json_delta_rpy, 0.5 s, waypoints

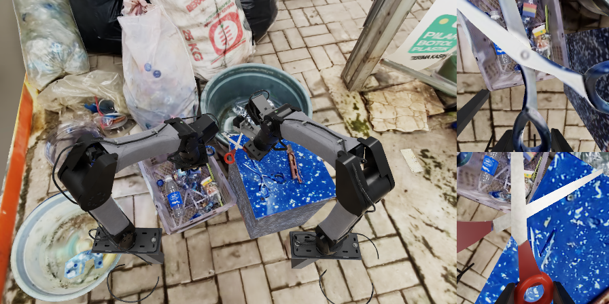R 273 -90 109, 12 23 -97, 74 -67 -6, 34. L 243 113 74, 15 3 -99, 26 -97 1, 34. Camera -167 -28 908, 48 3 -88, 3 -100 -2

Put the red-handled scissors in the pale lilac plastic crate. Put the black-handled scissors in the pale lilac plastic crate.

{"right": {"position": {"x": 1.9, "y": 65.1, "z": -8.4}, "rotation": {"roll": 0.8, "pitch": 0.6, "yaw": -7.5}, "grip": 0.00}, "left": {"position": {"x": 28.5, "y": 50.5, "z": -13.6}, "rotation": {"roll": -0.3, "pitch": -4.6, "yaw": -2.1}, "grip": 0.00}}
